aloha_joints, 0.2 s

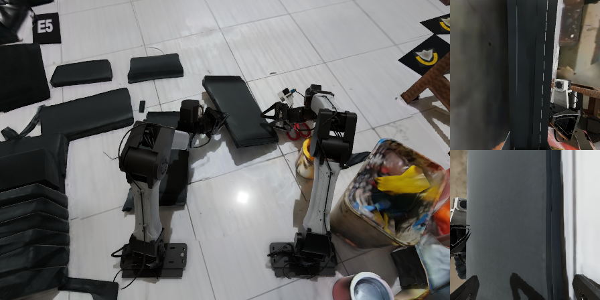R joints -10 142 109 -56 -63 -12, 488 -160 50, 16 87 -46, 15 -48 -86, 92. L joints -15 121 62 33 35 -71, 483 5 75, 57 -74 -36, 18 -32 93, 18. Camera -121 9 876, 50 0 -87, -1 -100 0
[-0.258, 2.109, 1.082, 0.570, 0.613, -1.245, 0.19, -0.171, 2.472, 1.899, -0.978, -1.092, -0.214, 0.98]

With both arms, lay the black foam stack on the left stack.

[-0.249, 2.131, 1.095, 0.671, 0.606, -1.252, 0.03, -0.170, 2.462, 1.905, -0.982, -1.102, -0.211, 0.98]
